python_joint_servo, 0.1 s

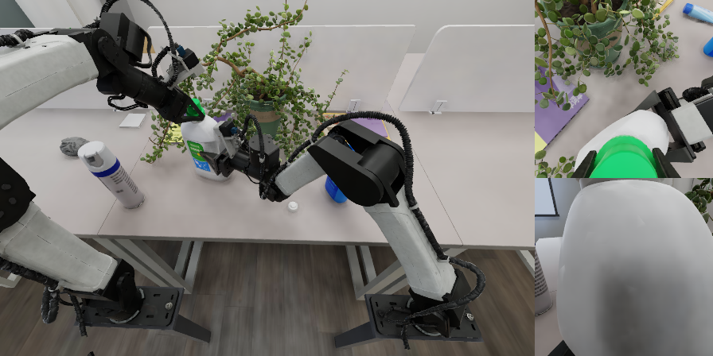R joints 49 138 78 63 -14 0, 384 186 120, 46 88 4, 89 -47 1, 63. L joints -3 91 86 -51 30 37, 389 202 235, 45 -53 -72, -77 -64 0, 44. Camera -86 2 548, 64 3 -77, 3 -100 -1
right.servo_j([0.847, 2.404, 1.354, 1.094, -0.238, 0.002])
right.gripper.move(0.063)
left.servo_j([-0.058, 1.583, 1.497, -0.898, 0.525, 0.653])
left.gripper.move(0.044)

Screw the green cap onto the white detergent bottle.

right.gripper.move(0.022)
left.servo_j([-0.005, 1.788, 1.750, -1.321, 0.708, 1.171])
left.gripper.move(0.040)
